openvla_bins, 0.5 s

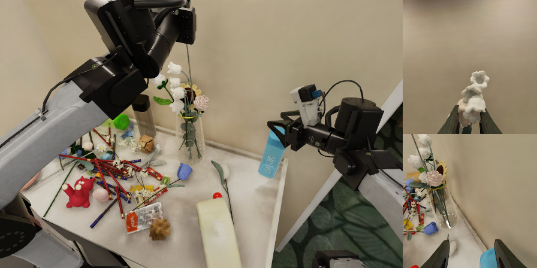R 205 -37 606, -60 -37 71, 79 -44 43, 54. L -39 -265 439, 27 -84 48, 96 24 -12, 24. Camera 704, 0 -68 -73

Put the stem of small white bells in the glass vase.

128 128 128 128 128 128 148 128 153 158 126 126 123 56
